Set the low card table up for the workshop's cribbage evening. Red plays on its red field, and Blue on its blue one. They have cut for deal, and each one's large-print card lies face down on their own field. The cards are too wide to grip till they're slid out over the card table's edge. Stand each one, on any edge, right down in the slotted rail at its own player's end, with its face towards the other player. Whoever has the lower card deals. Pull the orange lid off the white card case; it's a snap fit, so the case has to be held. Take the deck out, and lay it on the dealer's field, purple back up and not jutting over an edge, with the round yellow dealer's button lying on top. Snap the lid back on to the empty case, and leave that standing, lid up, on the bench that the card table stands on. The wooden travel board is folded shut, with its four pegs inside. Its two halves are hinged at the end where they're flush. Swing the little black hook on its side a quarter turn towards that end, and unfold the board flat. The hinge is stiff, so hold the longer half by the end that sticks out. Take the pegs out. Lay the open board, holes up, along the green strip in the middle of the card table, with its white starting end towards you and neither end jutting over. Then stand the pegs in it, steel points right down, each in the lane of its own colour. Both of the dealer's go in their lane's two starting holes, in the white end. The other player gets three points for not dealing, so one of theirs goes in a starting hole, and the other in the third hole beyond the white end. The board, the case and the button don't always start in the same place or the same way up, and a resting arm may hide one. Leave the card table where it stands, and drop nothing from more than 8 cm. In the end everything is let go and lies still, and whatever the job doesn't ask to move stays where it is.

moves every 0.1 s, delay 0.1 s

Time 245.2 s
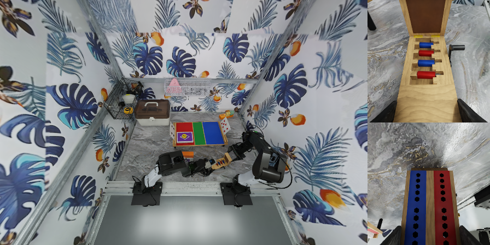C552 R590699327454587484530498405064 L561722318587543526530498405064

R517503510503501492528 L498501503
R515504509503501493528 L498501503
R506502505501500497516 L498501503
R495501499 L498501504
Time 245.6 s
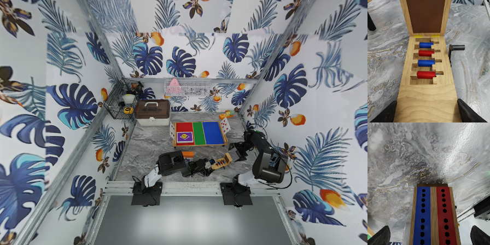C552 R596700330464592488529499404091 L561722318587543526529499404064

R492499497498500504500 L498501504
R492498497499500505500 L498501503
R493500499500503499500 L498501503
R494503501501506494500 L498501504
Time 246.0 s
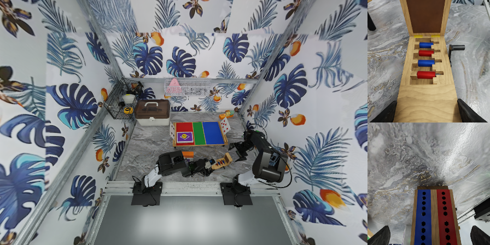C552 R596701330464592488528498404091 L561722318587543526529499404064

R487506500504509485500 L498501504
R481509497507510478500 L498500504
R473509493509510475500 L498500504
R471509493510510474500 L498500503
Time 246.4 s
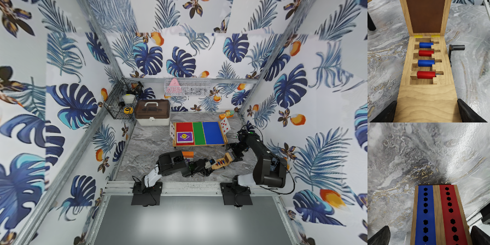C552 R589702329476597492526498403091 L561722318587543526529499404064

R473509493509507477500 L498501503
R476509492507505481500 L498501504
R486507494505503487492 L498501504
R493505494503502492492 L498501503
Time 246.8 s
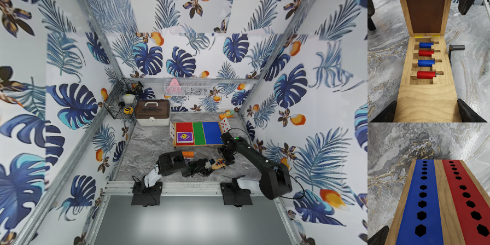C552 R577704325496600498529499404090 L561722318587543526529499404064

R500503497502502496478 L498501504
R503502498501501497482 L498501504
R505501498501499498475 L498500504
R506501497500498498483 L498500504
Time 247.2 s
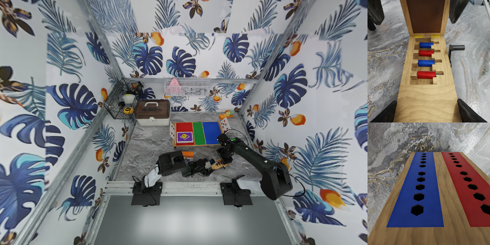C552 R575704325500600499528499404062 L561722318587543526529499404064

R510498497499497498485 L498501504
R513495497499495498494 L498501503
R520491500500494498500 L498501503
R525486505501494499500 L498501503
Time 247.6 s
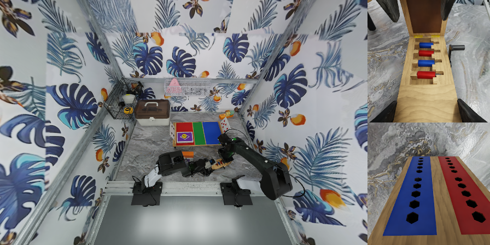C552 R577704324501600497529497404044 L561722318587543526529499404064

R529486511503494499500 L498501504
R532487514504494499500 L498501504
R533494515504493498500 L498500503
R534498517505493498500 L498501503
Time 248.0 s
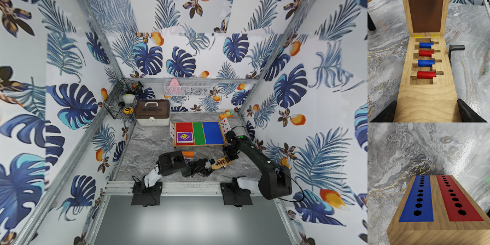C552 R586701327499600498528498404044 L561722318587543526529499404064

R534504519505494497500 L498501504
R534509520505494497500 L498501503
R532515521505495497500 L498501503
R531519521506496496500 L498500504
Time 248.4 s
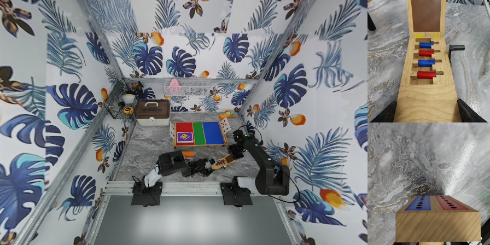C552 R597703330498600498528498404044 L561722318587543526529499404064

R526523519506497496500 L498501504
R523526515505497496500 L498501504
R518526513505497496500 L498501503
R515525511505498496500 L498500504
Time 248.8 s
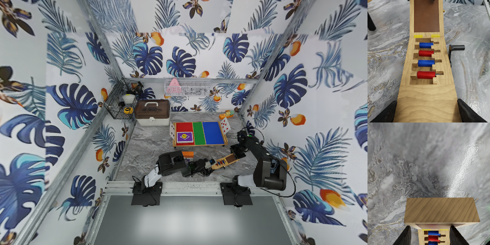C552 R603710333499600499527499404044 L561722318587543526529499404064

R512524509504498497500 L498501504
R509524508504498497500 L498500503
R507522505503498497500 L498501503
R505521503502498498500 L498501504
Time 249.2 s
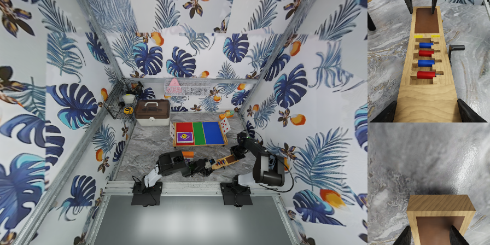C552 R605715333500600499527499404044 L561722318587543526529499404064

R504515500501499498500 L498500504
R503512498500499499500 L498501503
R503510498 L498500503
R503510498 L498500503
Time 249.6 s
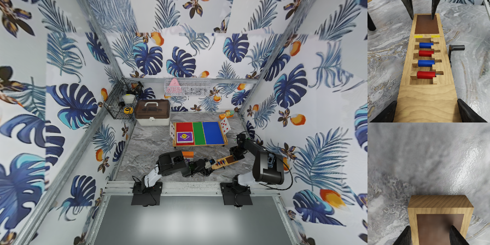C552 R605718333500600499527499404044 L561722318586543526529499404064

R503510498 L498501504
R503510498 L498501504
R503510498 L498501504
R503510498 L498500503
R503510498 L498501503
R503510498 L498501504
R503510498 L498500504501498500527
R503510498 L498501503501498500527
R503510498 L498500504501498500523
R503510498 L501495504500498497500
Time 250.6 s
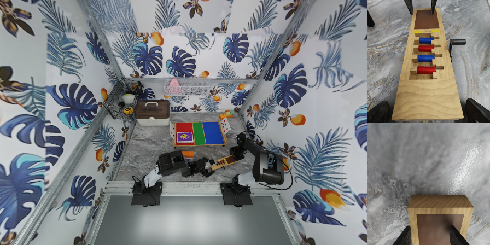C552 R605718333500600499527499404044 L560724317585545526529500404089

R503510498 L501495504500498497500
R503510498 L501495504500498497500
R503510498 L502495504500498497500
R503510498 L497493502500498498500
R503510498 L492491500500498499500
R503510498 L483481495499499499500
R503510498 L479471490499501499500
R503510498 L489453483499504494500
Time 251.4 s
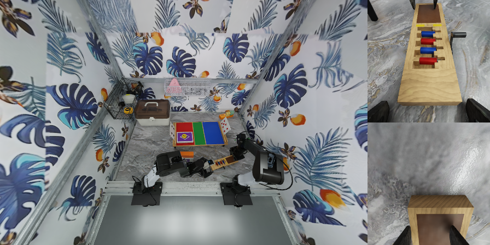C552 R605718333500600499527499404044 L555724316583549527531500405090

R503510498 L504435478499507488500
R503510498 L524411475500510480500
R503510498 L538390474501511473500
R503510498 L537383485502509472500
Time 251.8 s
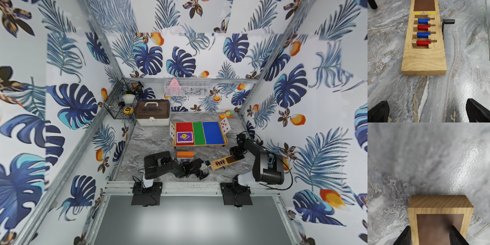C552 R605718333500600499527499404044 L548715310581555522527498404090

R503510498 L531381499502505473500
R503510498 L513391524502497477500
R503510498 L499401544503491481500
R503510498 L484419562503485486500
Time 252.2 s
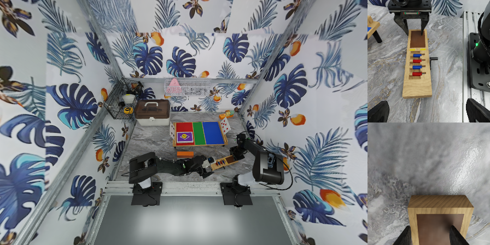C552 R605718333500600499527499404044 L550696312584549521527496404090

R503510498 L477432568504482489500
R503510498 L469442567504481491500
R503510498 L462447567504480493500
R503510498 L456447565505479494500
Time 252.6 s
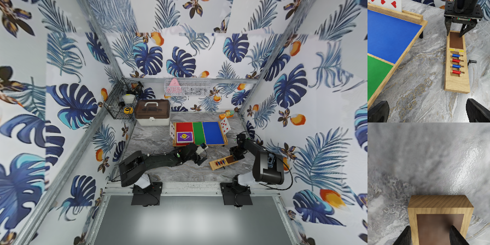C552 R605718333500600499527499404044 L534691335572557539550495414090

R503510498 L452446563506479494500
R503510498 L449444555507479494500
R503510498 L446443550507480495500
R503510498 L443437542508480495500
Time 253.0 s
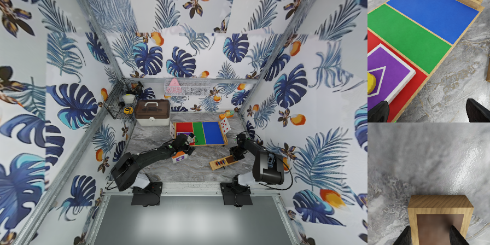C552 R605718333500600499527499404044 L514690349556566550569497428090

R503510498 L440433536508480495500
R503510498 L438429525509481494500
R503510498 L436427517510481494500
R503510498 L434430508510481495500
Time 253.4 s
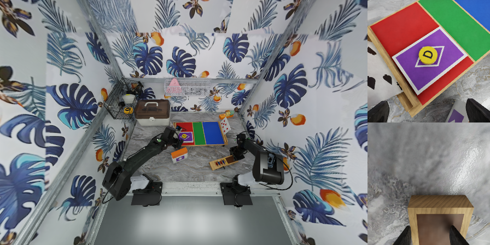C552 R605718333500600499527499404044 L489683356537573557585498448090

R503510498 L434433502510480497500
R503510498 L434440497510479498500
R503510498 L434444494510479499500
R503510498 L444448496512481499500
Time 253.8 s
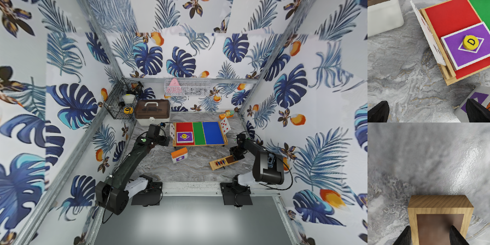C552 R605718333500600499527499404044 L464674352519578560596499472090

R503510498 L455449501515484499500
R503510498 L476450511519491499500
R503510498 L489450519522496498500
R503510498 L500451524523500498500
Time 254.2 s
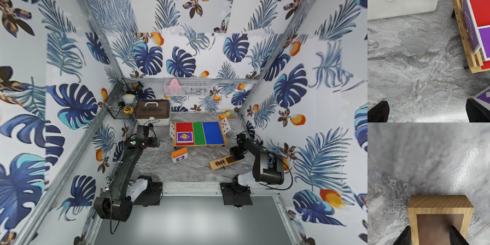C552 R605718333500600499527499404044 L449672346505581558600500490090

R503510498 L503450526523501498500
R503510498 L504451526523502498500
R503510498 L504451526523501498500
R503510498 L504451526523501498500
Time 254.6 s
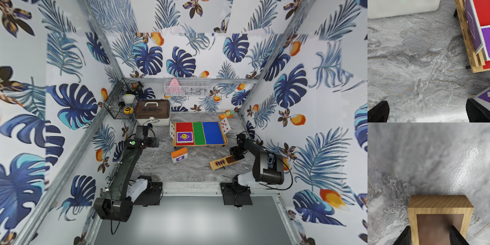C552 R605718333500600499527499404044 L448671346505581558600501491090

R503510498 L504451526523501498500
R503510498 L504456525522501498500
R503510498 L504466522518501498500
R503510498 L503477520514501498500
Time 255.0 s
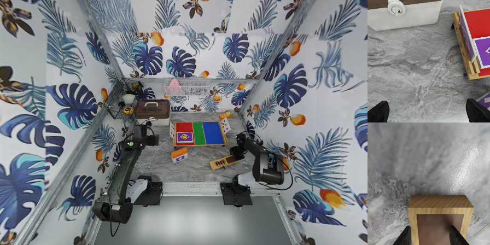C552 R605718333500600499527499404044 L448664349505574567600501491090

R503510498 L503483517510501499500
R503510498 L503487514508501499500
R503510498 L502490511506501499500
R503510498 L502494507504501499500
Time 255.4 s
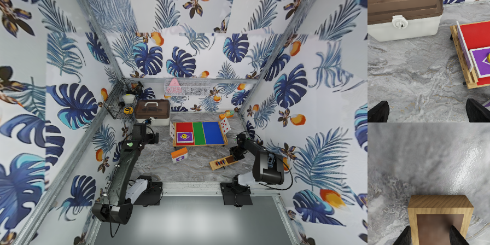C552 R605718333500600499527499404044 L448660352506569572600501491090

R503510498 L501497504
R503510498 L501499502
R503510498
R503510498
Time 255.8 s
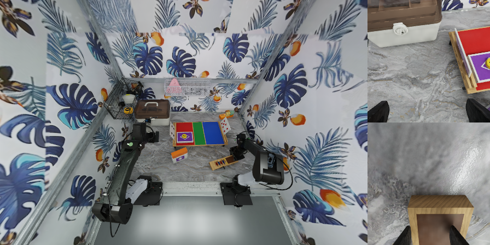C552 R605718333500600499527499404044 L449659353507567574599501490090

R503510498
R503510498
R503510498
R503510498
R503510498
R503510498
R503510498
R501504490496498499500
R500499483493496500500
R497482477491488501500
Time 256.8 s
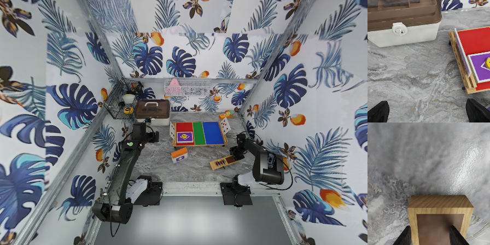C552 R605718333500600499528499404044 L449659353507567574600500490090

R494465474490479501500
R487447479494461501492
R482437486498446501492
R476446496502433500488
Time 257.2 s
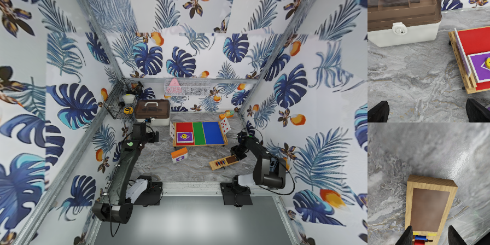C552 R602707330499600495548496412039 L449659353507567573600500490090

R473458503505426498492
R470492509508425497488
R468518514511425496492
R470543507508432497489
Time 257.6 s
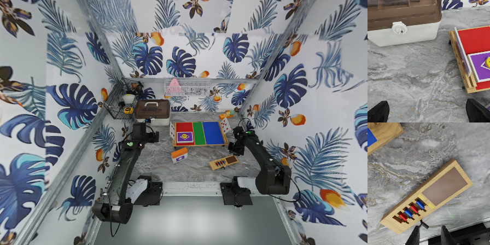C552 R593696332501600501593500464023 L449660353507568573600500490090

R472555502505439497493
R481545496501457498495
R488533492498473499500
R495516498501486499500
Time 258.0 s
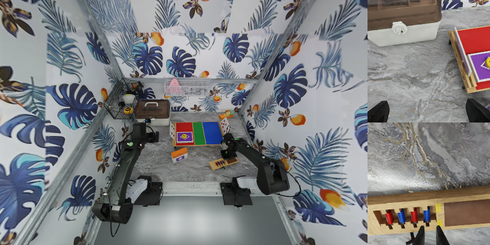C552 R585711328501600499598499519014 L449660353507568573600500490090

R498508500502492500500
R499504502502495500500
R499504501502496500500
R499504500501497500500
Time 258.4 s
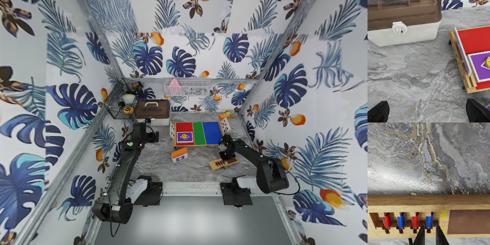C552 R584713328501600499597499526014 L449660353507568573600500490090

R500504499
R500502499
hold
hold
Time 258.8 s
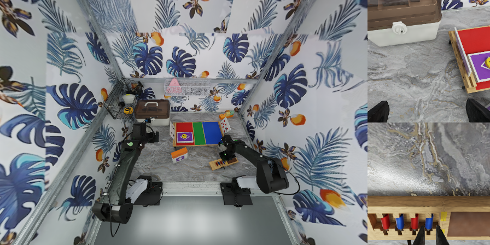C552 R584714328501600500596499528014 L449660353507568573600500490090

hold
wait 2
R499501501501501501500
R498502501502501501500
R499504500502502502500
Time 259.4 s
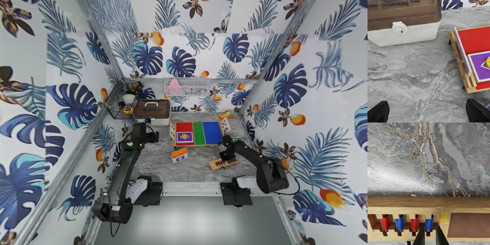C552 R584715328501600500596499528014 L449660353507568573600500490090

R499505499503503502500
R499504500502503502500
R499503501502502502500
R499504504502503501500
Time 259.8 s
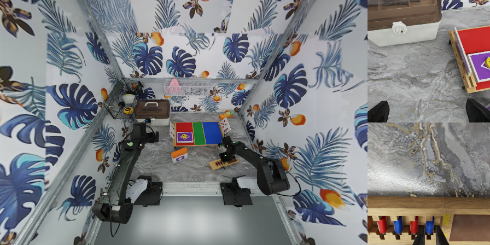C552 R584717327501600502596498528014 L449660353507568573600500490090

R499506505502502501500
R499509504502502501500
R500511503
R500511499499502501500
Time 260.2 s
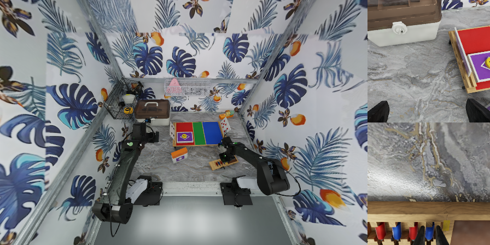C552 R584718327501600504596498528014 L449660353507568573600500490090

R501508498498502500500
R500505499498502500500
R500503500
R500503500
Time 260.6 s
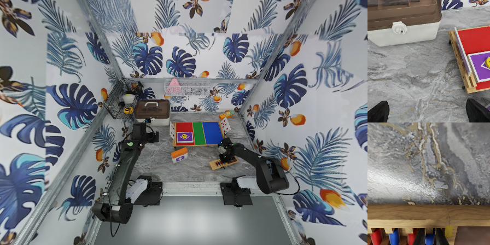C552 R584720327501600503596498528014 L449660353507568573600500490090

R500502500
R500502500
hold
hold
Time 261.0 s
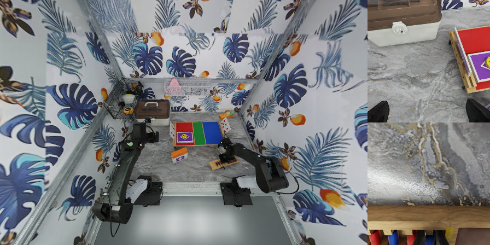C552 R584721327501600502596498528014 L449660353507568573600500490090

hold
hold
R499500500500501501486
R499500500500500501486
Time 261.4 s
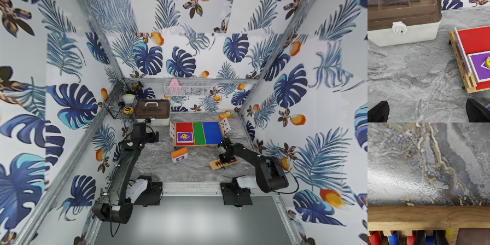C552 R584721327501600502596499527011 L449660353507568573600500490090

R500500501500500500492
R500500501500500500492
R500500500500500500492
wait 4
R501496496498500500492
R502492491496500499492
R502484491496500499492
R502476493497500499492
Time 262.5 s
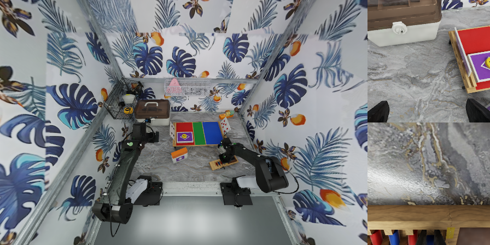C552 R584720326501600500596499527009 L449660353507568573600500490090

R503474491497501499492
R504476488497502499492
R509474480497506499492
R514470475497510499492
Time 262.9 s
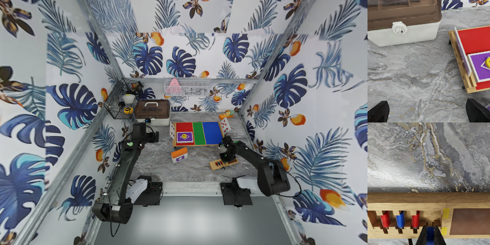C552 R584714325501600499597499526009 L449660353507568573600500490090

R519479475502514500492
R522492477505515501492
R521516477504514500492
R517535477502511500492
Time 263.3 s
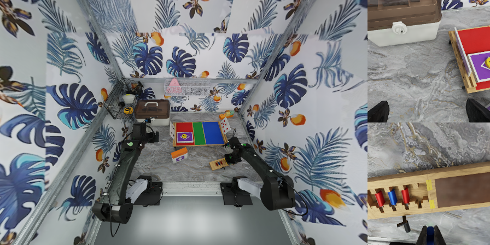C552 R590709319501600503599499511009 L449660353507568573600500490090

R510535483500506500492
R505526492501504500492
R502515501
R501512502502500500492
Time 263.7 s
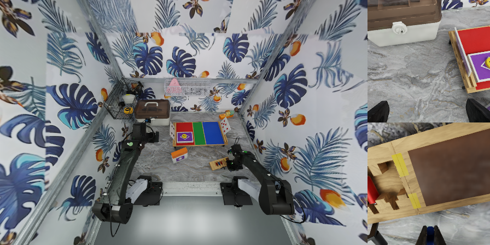C552 R594720312501600500600499502009 L449660353507568573600500490090

R500510499
R500508498499500500492
R500506497
R500504496
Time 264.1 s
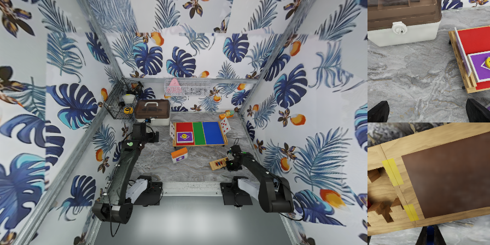C552 R594722312501600500600499502009 L449660353507568573600500490090

R500503495
R500502496
R500501497500499500514
R500500498500499500514
